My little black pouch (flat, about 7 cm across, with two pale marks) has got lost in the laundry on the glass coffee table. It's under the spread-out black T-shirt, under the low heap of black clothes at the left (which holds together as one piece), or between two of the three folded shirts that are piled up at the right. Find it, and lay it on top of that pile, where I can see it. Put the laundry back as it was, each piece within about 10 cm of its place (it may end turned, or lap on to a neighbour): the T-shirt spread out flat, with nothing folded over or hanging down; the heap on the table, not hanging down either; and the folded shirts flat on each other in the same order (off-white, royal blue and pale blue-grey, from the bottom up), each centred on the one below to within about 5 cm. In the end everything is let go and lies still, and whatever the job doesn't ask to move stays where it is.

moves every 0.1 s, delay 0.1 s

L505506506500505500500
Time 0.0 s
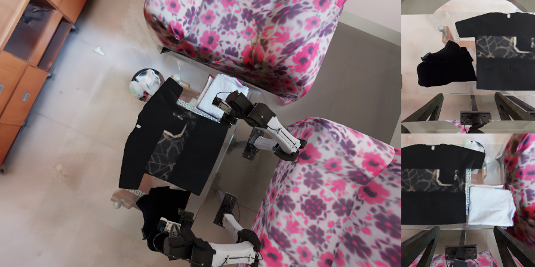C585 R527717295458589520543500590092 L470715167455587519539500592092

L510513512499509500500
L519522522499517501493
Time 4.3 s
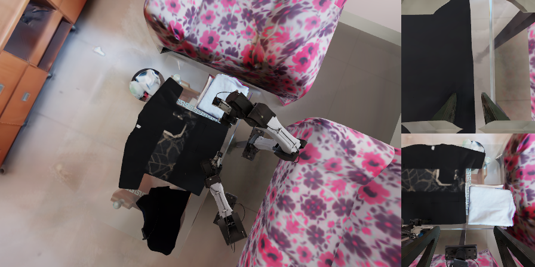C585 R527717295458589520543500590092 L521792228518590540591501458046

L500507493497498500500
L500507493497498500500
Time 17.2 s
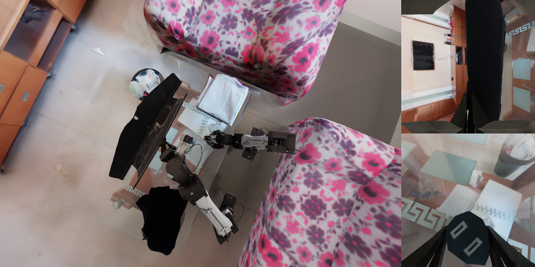C585 R515793263437577505509500600065 L457696256445544570544588480009

R525459498
R526450513501505507500
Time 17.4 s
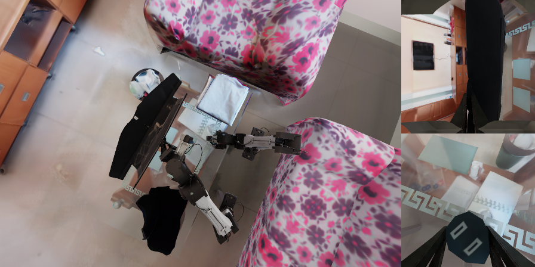C585 R524790262445583505509501600065 L457696256445544570544588480009

R522448529502510510500
R512456550502517510500
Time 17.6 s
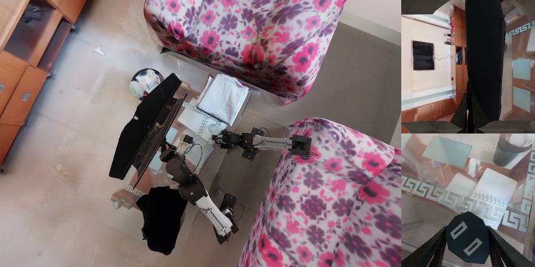C585 R530786265445583508514500599065 L457696256445544570544588480009

R499457563503521511500
R494461571503523509500 L508508497498500497492
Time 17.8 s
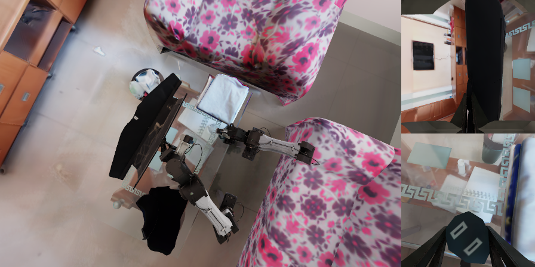C585 R534782274445582517529500596065 L457696256445544570544588480009

R496467573503522507500 L515516494497500493492
R496468577504523506500 L528528488495499487492
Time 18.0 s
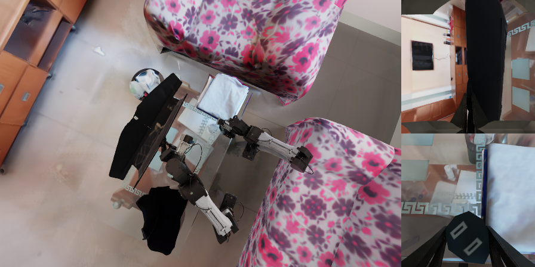C585 R535779285448582524544501590065 L457699256445546570545586478009

R497464582506525506500 L539531480494499484492
R498464584507526506500 L552530475495499482492
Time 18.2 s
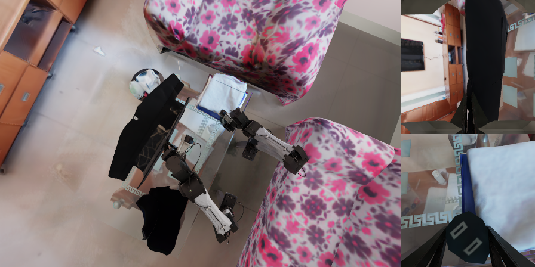C585 R536778300454583532559502581065 L461711254451559565555578471009

R500464587507528505500 L559530474496499481492
R501470582507528504500 L561534474496498479492
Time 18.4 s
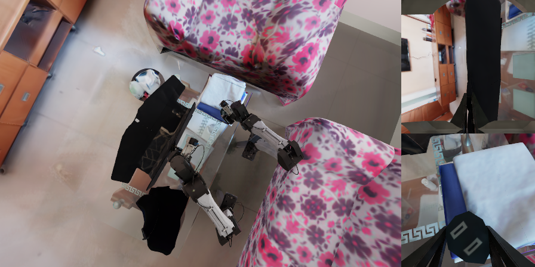C585 R537776309457582538567501574065 L467716251456565562561573468009

R502477574506528504500 L560540475496498478492
R501494552506520504500 L558545476496498478492
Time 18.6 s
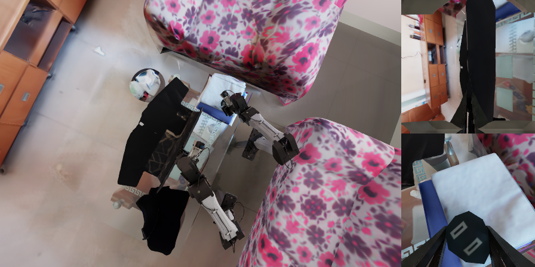C585 R538774321463582544577500564065 L477724246463572559569564465009

R500507535506512504500 L557548477495498478492
R499511520504506504500 L557550478495499478492
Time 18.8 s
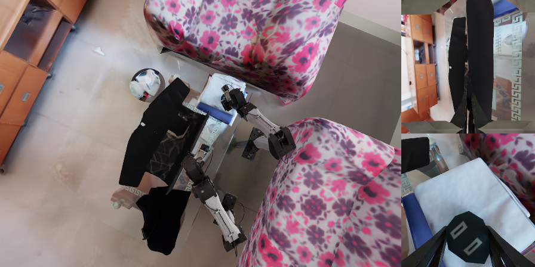C585 R537776330467580551583499556065 L487736241473580554577551463009

R501515509502504502500 L556550479495498478492
R501509504501503502500 L553551480495498479492
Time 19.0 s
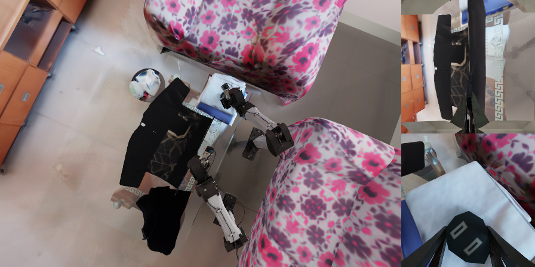C585 R537778331467579552584499555065 L494744238481584550582542460009

R500502503 L551551481495497480492
R501502501 L549554481494497478492
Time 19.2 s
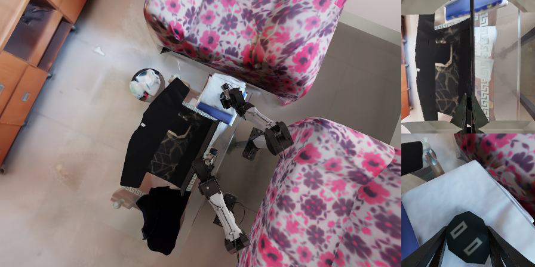C585 R537779332467578553584499554065 L504757234492589545586529459009

R502501501 L547556481493497477492
R502501501 L543558483494498479492
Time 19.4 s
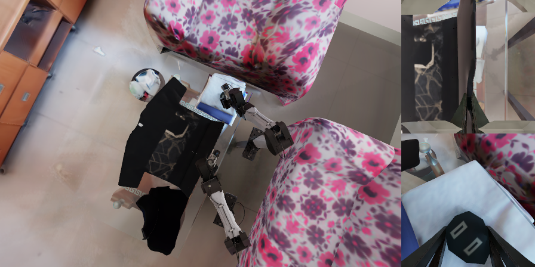C585 R537779332467578553584499554065 L510767231501591542590518459009

R501501501 L540559486495499482492
R501501501 L532552490495499486492
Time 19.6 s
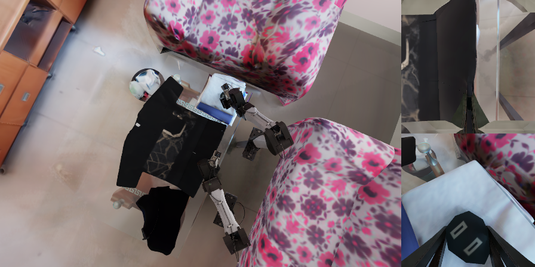C585 R537779332467578553584500554065 L514774229507591541591511460009

R501501501 L525543492495500489492
L517532495497500493492
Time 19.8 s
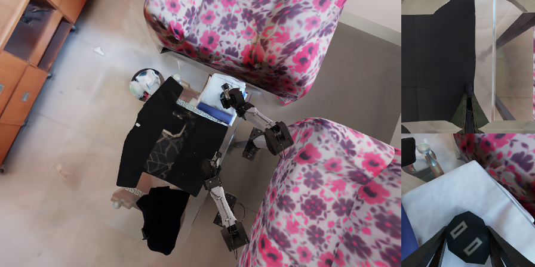C585 R537779332467578553585500553065 L518785227513591539592504460009

L513527496498500495492
L511516496498500496492
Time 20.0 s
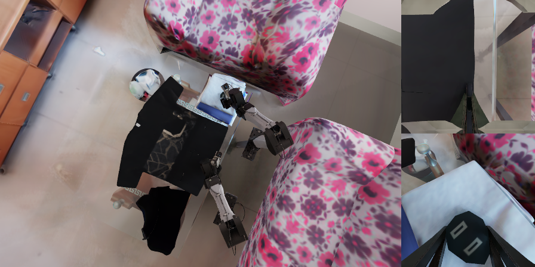C585 R537779332467578553585500553065 L519790227514591539592503460009

L510509496498500496492
L509503497499500497492
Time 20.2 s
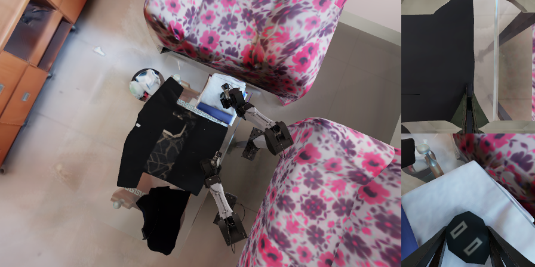C585 R537779332467578553585500553065 L520791227514591538592502460009

L509502498499500497492
L508502498499500497492
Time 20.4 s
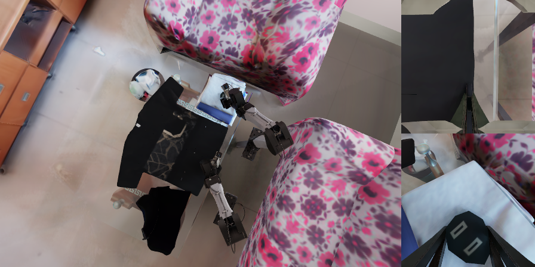C585 R537779332467578553585500553065 L520792227514591538592503460009

L508501498499500497492
L507501498499500497492
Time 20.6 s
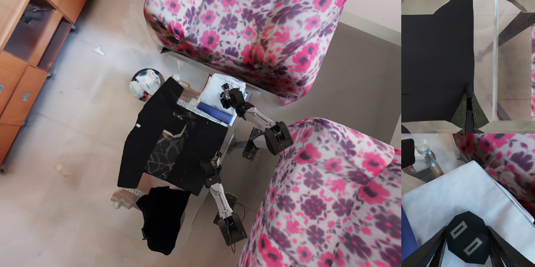C585 R537779332467578553585500553065 L520792227515591538592502460009

L505501498
L504501498
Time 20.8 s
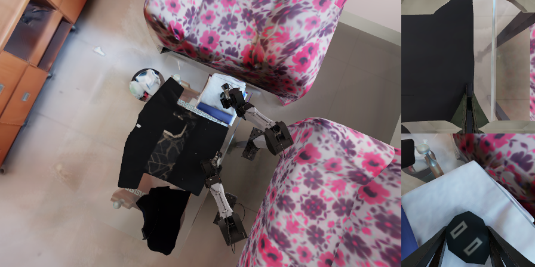C585 R537779332467578553585500553065 L521792227516591538592501460009

L502501498
L501501499
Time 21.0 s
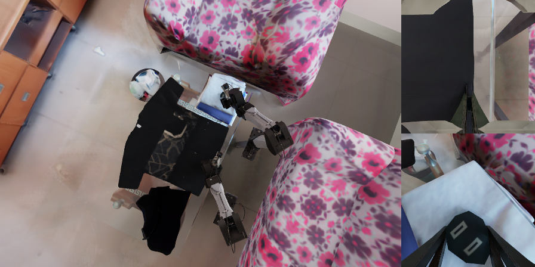C585 R537779332467578553585500553065 L521792227517591538592500461009

hold
hold
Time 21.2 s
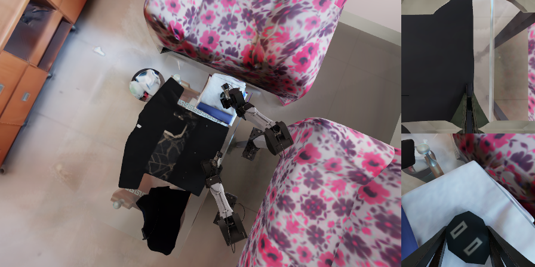C585 R537779332467578553585500553065 L522792227517591538592500460009

hold
hold
R501501500500500500524 L499500499499500501532
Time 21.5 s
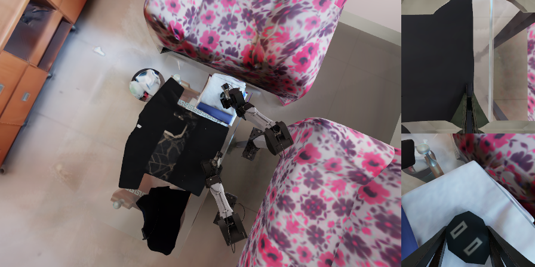C585 R537779332467578553585500553065 L522792227517591538592499460009

R501501500500500500524 L499500499499500501532
R500501499500499500513 L497500500500500502521
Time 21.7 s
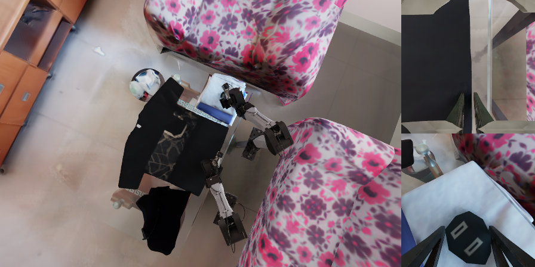C585 R538779333468578554586500551087 L523792226519591537591498460039

R497500497 L495500501
R497500497 L495500501
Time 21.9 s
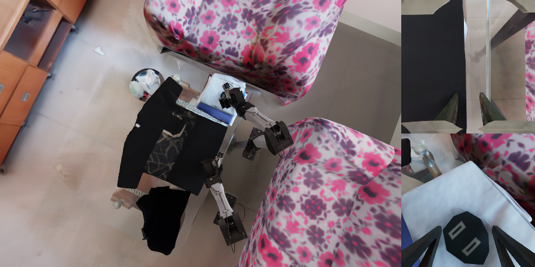C585 R538779333468578554586500551088 L523792226519591537591498460039

R497500497 L495500501
R498492497 L496492501
